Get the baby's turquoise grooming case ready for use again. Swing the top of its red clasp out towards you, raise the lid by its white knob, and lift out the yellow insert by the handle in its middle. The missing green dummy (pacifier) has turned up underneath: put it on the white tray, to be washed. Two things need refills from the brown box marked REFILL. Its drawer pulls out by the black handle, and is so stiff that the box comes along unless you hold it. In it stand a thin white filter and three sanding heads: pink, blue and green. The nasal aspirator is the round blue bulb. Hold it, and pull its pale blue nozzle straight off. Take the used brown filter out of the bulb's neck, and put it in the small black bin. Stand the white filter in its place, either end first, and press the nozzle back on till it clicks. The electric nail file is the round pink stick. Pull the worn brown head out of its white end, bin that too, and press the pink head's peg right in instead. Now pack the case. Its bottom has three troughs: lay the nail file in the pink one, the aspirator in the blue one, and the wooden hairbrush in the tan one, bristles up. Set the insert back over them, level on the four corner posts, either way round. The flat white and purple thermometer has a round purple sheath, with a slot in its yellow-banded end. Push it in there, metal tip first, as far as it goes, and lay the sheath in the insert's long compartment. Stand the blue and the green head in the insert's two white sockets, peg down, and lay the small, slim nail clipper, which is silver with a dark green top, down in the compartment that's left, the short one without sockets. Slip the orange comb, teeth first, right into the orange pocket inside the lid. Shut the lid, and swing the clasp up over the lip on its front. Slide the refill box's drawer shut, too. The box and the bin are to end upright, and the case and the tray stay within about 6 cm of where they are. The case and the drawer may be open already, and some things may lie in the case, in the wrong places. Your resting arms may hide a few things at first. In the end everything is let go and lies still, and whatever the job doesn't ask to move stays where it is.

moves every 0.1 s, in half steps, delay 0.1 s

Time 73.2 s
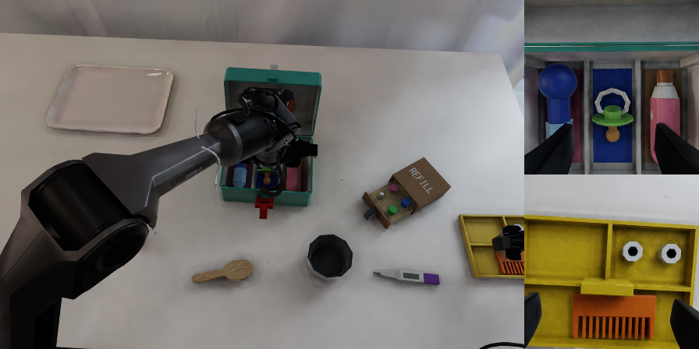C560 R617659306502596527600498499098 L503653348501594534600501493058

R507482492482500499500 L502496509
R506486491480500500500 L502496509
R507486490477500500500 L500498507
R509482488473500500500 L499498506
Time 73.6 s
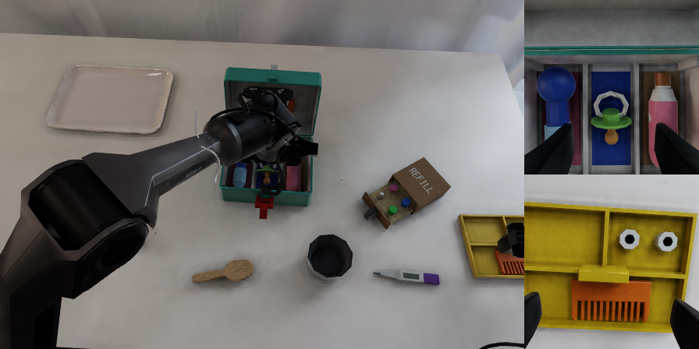C560 R618657305501599515600499499098 L503653348502594535600500492058

R507484490477500500500
R505488494487500500500
R503490498
R504490502
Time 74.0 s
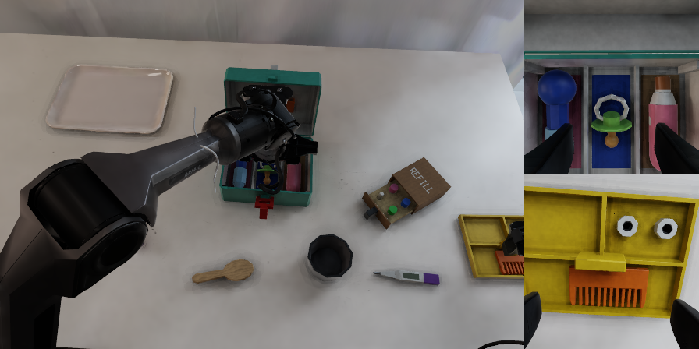C560 R619657303500600504600500500098 L503653349503594535600500493058

R505490504
R505490504
R502492503
R501494502
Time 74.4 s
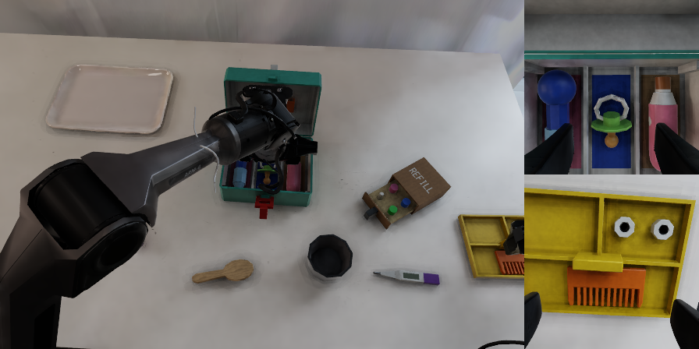C560 R619656303501600504600499499098 L503653349503594535600500493058

R500496500
hold
hold
R498520501 L499520506
R497538502497498500500 L498536511
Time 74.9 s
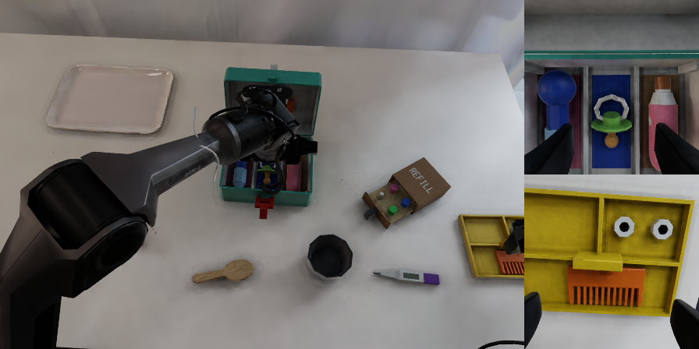C560 R619656303501600504600499500098 L503653349503594535600500493058

R496550501 L498548514
R497550500496498501500 L496550511
R499544498 L498542507
R498536497 L499532506
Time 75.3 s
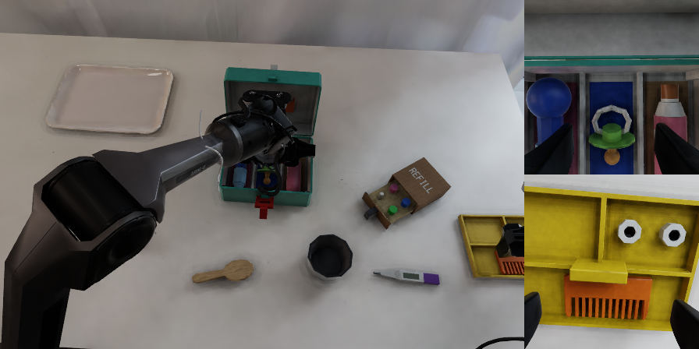C560 R619662304501600502600499501098 L503659351503593535600500492058

R498530497 L499526506
R498528497 L498524504
R498526497 L498524504
R498526497 L498524504
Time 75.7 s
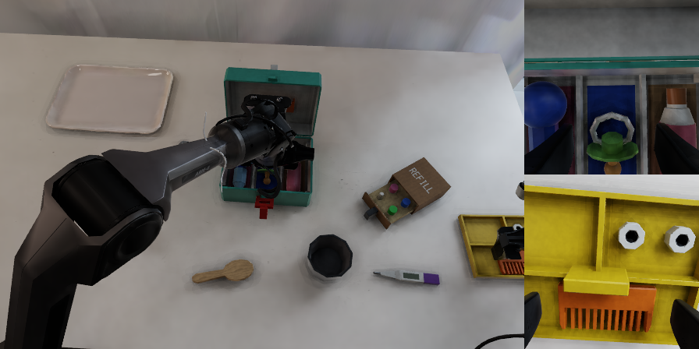C560 R619666304501600502600499501098 L504662352503593535600500491058

R498526497 L500524503
R496520495 L498518501
R496514495 L497512500
R496510495 L497508500
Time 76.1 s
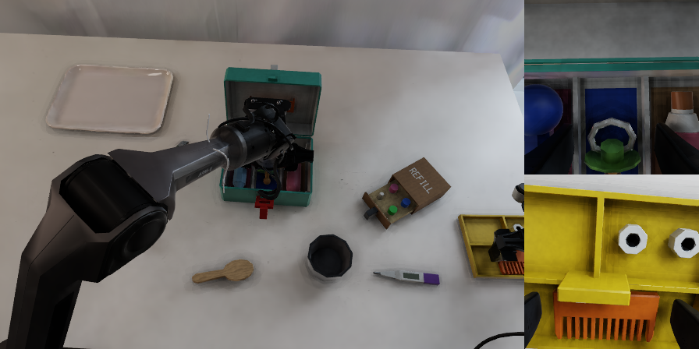C560 R619668304501600502600499501098 L504665353503593535600500491058

R496510495 L496506498
R496510495 L496506498
R496510495 L498506497
R496506495 L499506498
R499504498 L499504498
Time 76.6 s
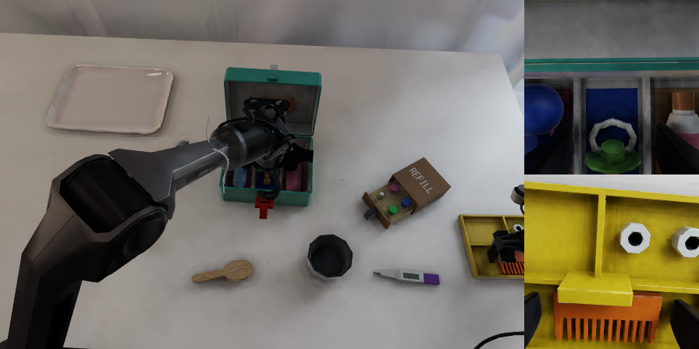C560 R619669304501600501600499501098 L503665353503593535600500492058

hold
hold
hold
hold
R500500500500500500460 L500502500500498500460
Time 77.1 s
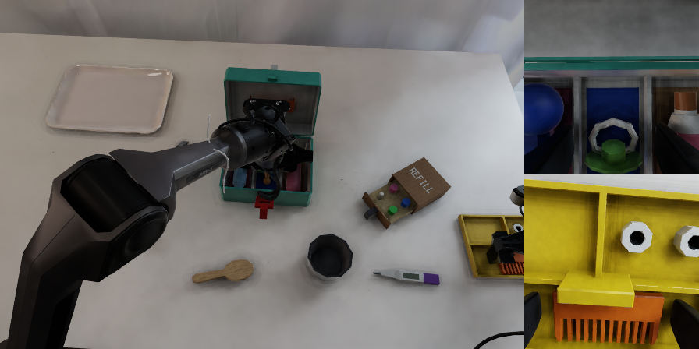C560 R619669303501600501600499501098 L503665353503594535600500492058

R500500500500500500460 L500500500500498500460
R500500500500500500460 L500500500500498500460
R500500500500500500460 L500500500500500500466
R500500500500500500460 L500500500500500500466
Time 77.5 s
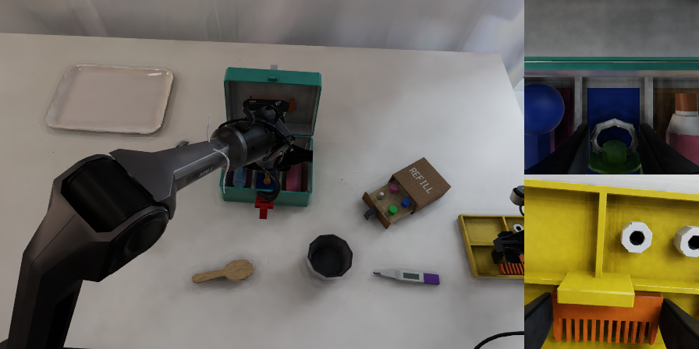C560 R619669303501600501600499501079 L503665353503594535600500493034

R500500500500500500460 L502500499500500500466
R499470498 L499470498
R499440498 L499440498
R500404500 L499404498
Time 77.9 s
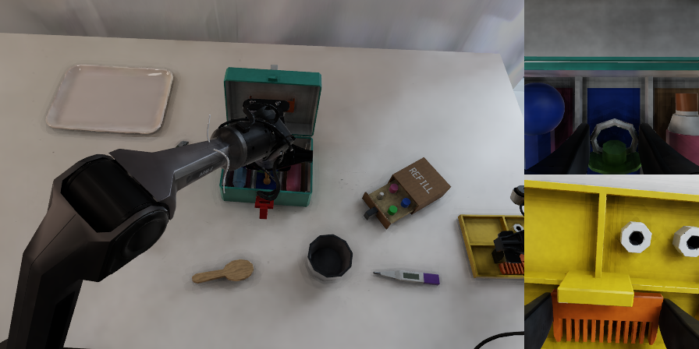C560 R619668303501600501600499501079 L503665353502594535600500493034

R501382502 L502374499
R500412500 L502402499
R499450498 L501442494
R500480497 L499476496
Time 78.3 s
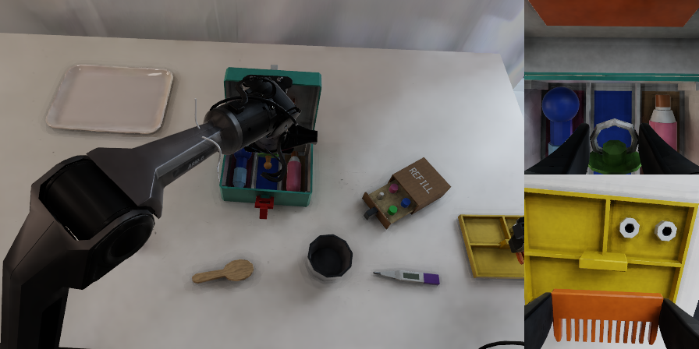C560 R618654303500600501600500501079 L503650353502593536600500494034

R504486502 L499488496
R505486504 L500486497
R505488504 L500486497
R504490502 L500488497
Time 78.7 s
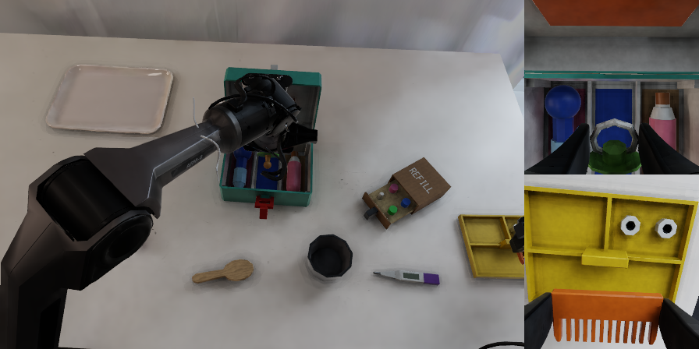C560 R618653303500600501600500501079 L503650353502594535600500494034

R503494500 L502488499
R503496500 L500492500
L500496500
hold
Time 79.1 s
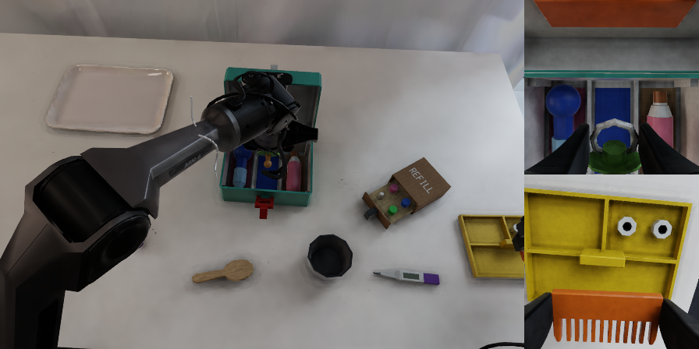C560 R619652304501600502600499501079 L503648353502594535600500494034

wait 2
R478496511512498499490 L475502484
R457490522520498497490 L450504467
R443490528529496498490 L436506458
R436492535534496499490 L428506477504500499490
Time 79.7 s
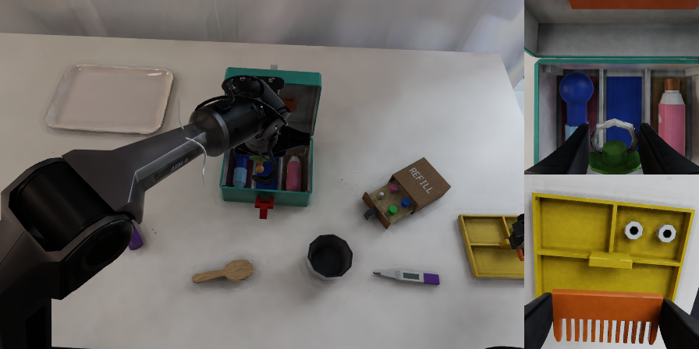C560 R615650305502600507600497503079 L498648349502594534600500494034

R432492536534496499490 L422504496
R435492536534496499490 L420502507507502500490
R435492536533496500490 L421502522506504501490
R435492536533496500490 L424502532504504499490
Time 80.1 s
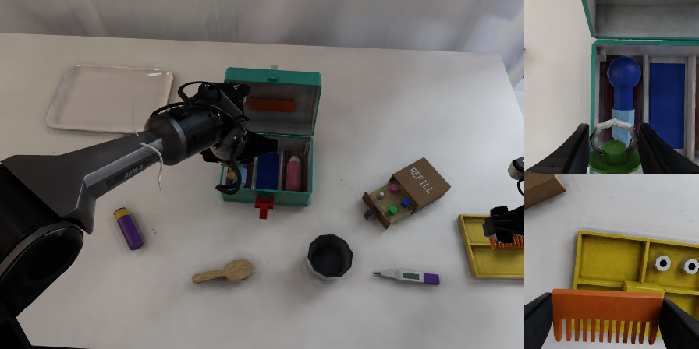C560 R604648310503597525600496505079 L484648347501594535600501495034

R433490538533494500490 L427502540
R430488537534494502490 L427502540
R429486538534494502490 L426504538504502499490
R427486540534492502490 L426504538
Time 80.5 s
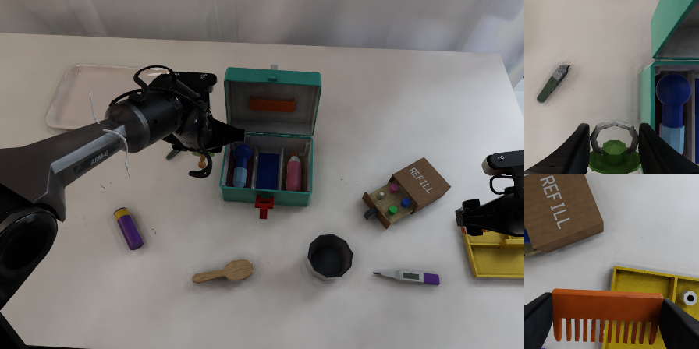C560 R593646316501591542599495509079 L471648353502593536600501494034

R426486541532492503490 L428504537
R426486541531494504490 L429502538
R426484541531494504490 L429502538
R450488530522496503490 L453502530504502499490
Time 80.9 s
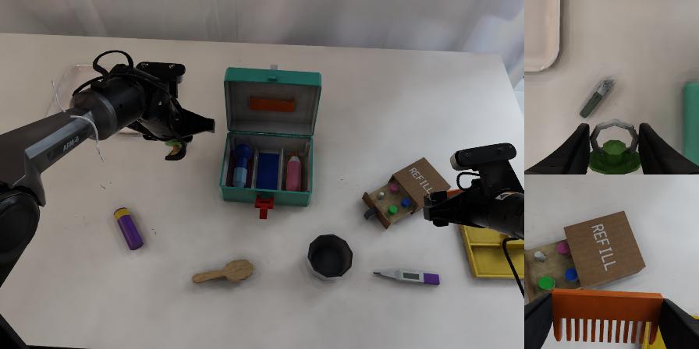C560 R579643323496582557599494515079 L457648358502593536600501494034

R450488530521498504490 L454504532
R442486533522498506490 L446506535
R430486537524496505490 L437508540
R449494528518500504490 L448510534
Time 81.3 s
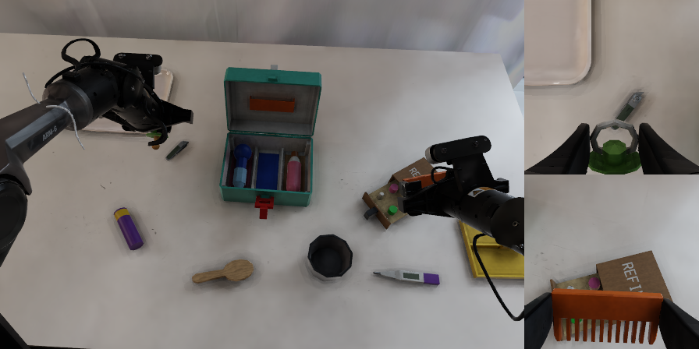C560 R569639328492573567598494519079 L448647363502593537600500493034

R449498528516502505490 L449512536503502500490
R441498532516502505490 L446514541
R432494536518502504490 L438514547
R453494528514502502490 L452514536
